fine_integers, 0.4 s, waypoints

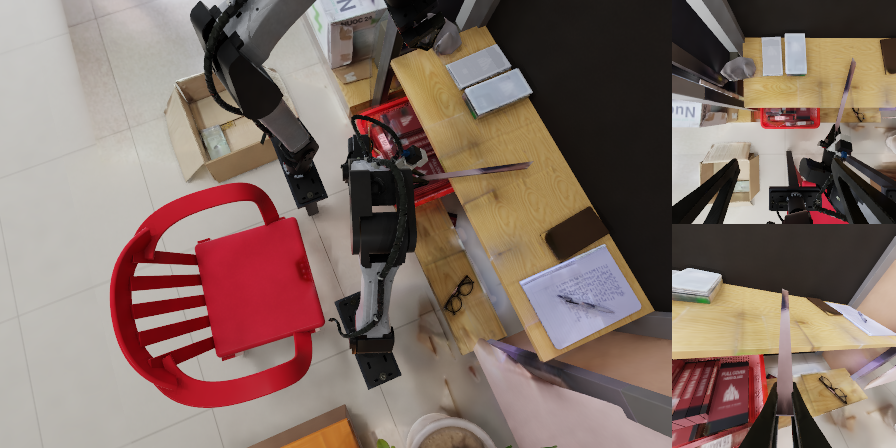R 283 70 477, 92 -31 -23, -25 -94 24, 12. L 279 277 766, 47 -1 -88, 0 -100 1, 93. Camera -26 -98 1232, 8 19 -98, 93 -37 0
28348,7025,47710,22220,-734,16849,1233,27928,27689,76584,30355,113,7661,9320

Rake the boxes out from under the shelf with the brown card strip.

22660,5048,50248,20341,4050,15886,0,27924,27685,76590,30353,112,7663,9320
